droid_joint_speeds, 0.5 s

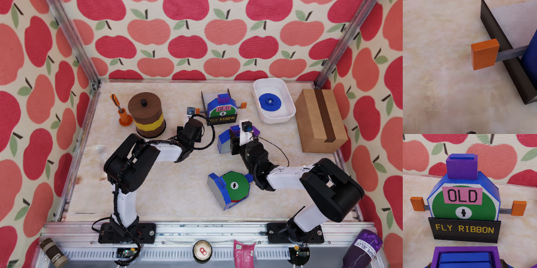R joints 38 90 27 51 23 7, 361 -103 146, 94 25 -21, 25 -97 -2, 46. L joints -36 111 55 20 -26 -16, 435 81 69, 84 -7 -53, -10 -99 -2, 0. Camera -141 50 963, 51 -1 -86, 0 -100 1

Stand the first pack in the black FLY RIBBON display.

[0.00, -0.01, 0.00, -0.01, -0.01, 0.00, 1.00, 0.00, 0.01, 0.00, 0.00, 0.00, 0.01, 1.00]
